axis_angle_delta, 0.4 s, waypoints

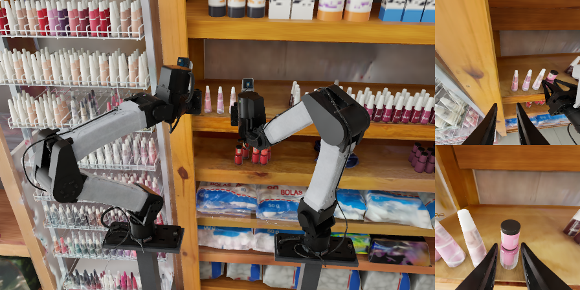R 373 -32 242, 100 5 -7, 5 -100 2, 38. L 269 133 312, 96 -9 -26, -9 -100 1, 32. Camera -695 -38 749, 85 8 -53, 9 -100 0

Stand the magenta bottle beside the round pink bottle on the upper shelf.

right position: -4.8 -0.3 -0.3; rotation: 0.03 0.21 0.98 1.9; gripper: 3.9
left position: 0.0 0.0 0.0; rotation: 0.52 0.84 -0.14 0.1; gripper: 3.3
